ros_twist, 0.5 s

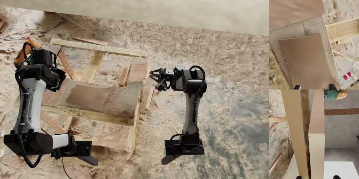R 456 -153 740, 23 97 -5, 6 4 100, 34. L 277 334 938, 42 6 -90, 83 -43 36, 31. Camera -177 -20 1640, 50 -2 -87, -2 -100 1

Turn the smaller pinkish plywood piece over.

right_twist: {linear: {x: 0.011, y: 0.043, z: 0.004}, angular: {x: 0.00, y: 0.00, z: -0.02}}
right_gripper: {position: 0.034}
left_twist: {linear: {x: 0.000, y: 0.000, z: 0.000}, angular: {x: 0.00, y: 0.00, z: 0.00}}
left_gripper: {position: 0.031}
